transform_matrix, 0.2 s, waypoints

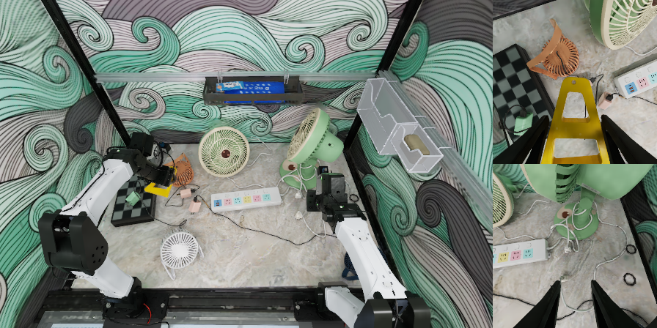R 317 -299 169, 69 -1 -73, -1 -100 0, 42. L 392 259 183, 42 -11 -90, -28 -96 -1, 68. Camera -128 -68 867, 65 2 -76, 1 -100 -2
right matrix: 0.728 -0.009 0.686 0.317 -0.005 -1.000 -0.008 -0.299 0.686 0.002 -0.728 0.169; gripper: 0.042
left matrix: 0.866 -0.278 0.415 0.392 -0.253 -0.961 -0.114 0.259 0.431 -0.006 -0.902 0.183; gripper: 0.068

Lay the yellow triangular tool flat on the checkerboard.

right matrix: 0.725 -0.010 0.689 0.317 -0.007 -1.000 -0.008 -0.300 0.689 0.001 -0.725 0.169
left matrix: 0.890 0.048 0.453 0.472 0.042 -0.999 0.023 0.369 0.454 -0.001 -0.891 0.176; gripper: 0.027
